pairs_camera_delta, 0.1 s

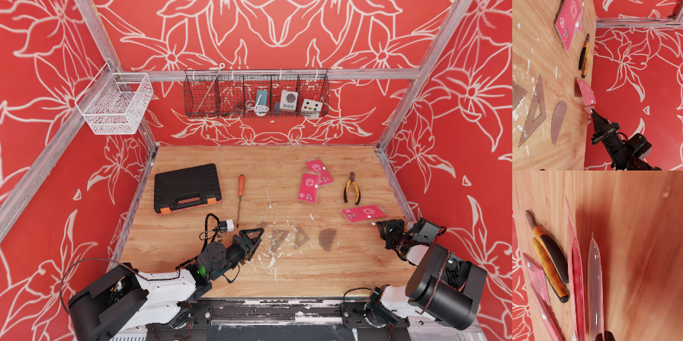R 468 203 906, -12 -24 96, 12 96 25, 1. L 8 217 788, 75 -39 53, 13 -70 -71, 59. Camera 875, -1 -64 -77

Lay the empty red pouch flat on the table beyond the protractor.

R: position x=-7 y=+9 z=+1 rotation rx=-1.2 ry=-1.5 rz=+0.6 grip=-1 | L: position x=+0 y=-2 z=-2 rotation rx=+0.3 ry=+0.5 rz=-0.2 grip=+1
